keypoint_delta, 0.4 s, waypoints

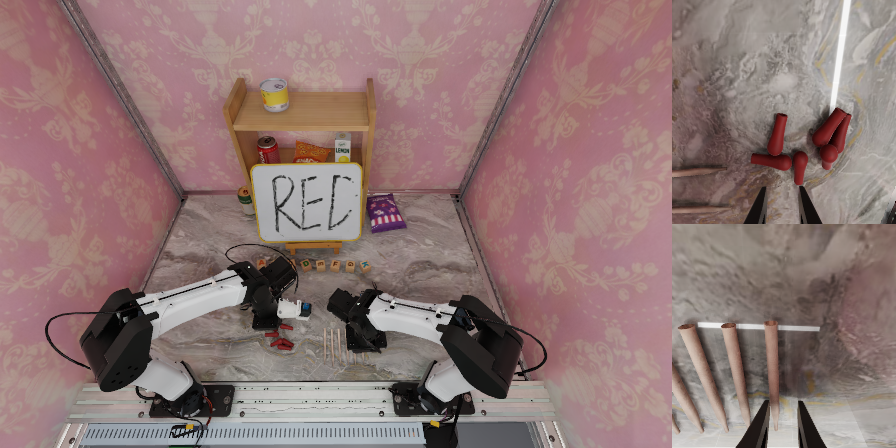R 76 854 247, 4 100 -4, 100 -4 5, 20. L -174 814 304, 9 100 -2, 0 -2 -100, 23. Camera 874, 0 78 63, 100 1 0

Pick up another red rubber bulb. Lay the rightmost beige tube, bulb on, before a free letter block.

R500494503488499506498501506 L528515502468501507484500496
